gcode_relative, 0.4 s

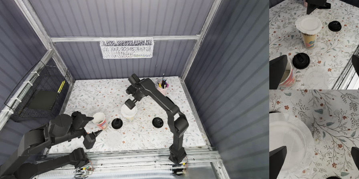R 324 -51 213, 22 23 -95, 73 -69 0, 84. L 111 156 325, 50 -62 -60, -77 -64 1, 84. Camera -129 -42 898, 63 -1 -78, -2 -100 -1

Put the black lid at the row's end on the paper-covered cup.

T1 G91 G1 X-0.1 Y-9.4 Z-0.6 A0.0 B0.2 C-1.0 S86.0
